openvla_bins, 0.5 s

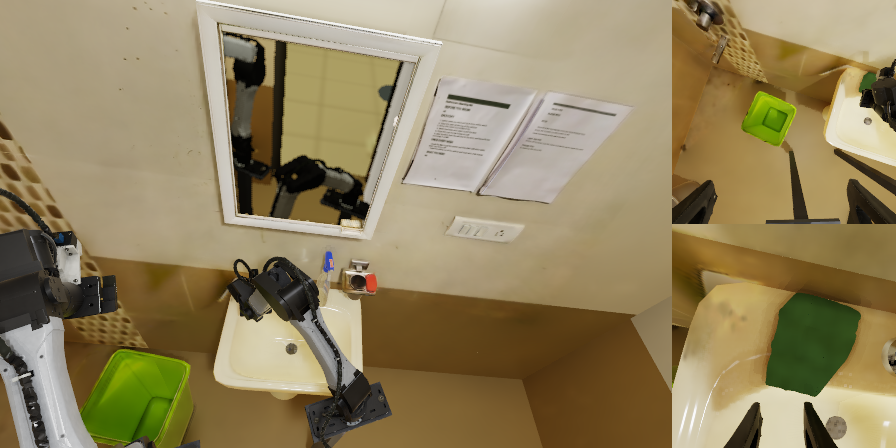R -270 269 1214, -14 11 98, 99 -7 15, 31. L -471 139 658, -30 17 94, 94 -11 32, 93. Camera 1177, 16 -64 -75

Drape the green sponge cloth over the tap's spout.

119 126 147 128 128 128 88 128 128 128 128 128 128 255
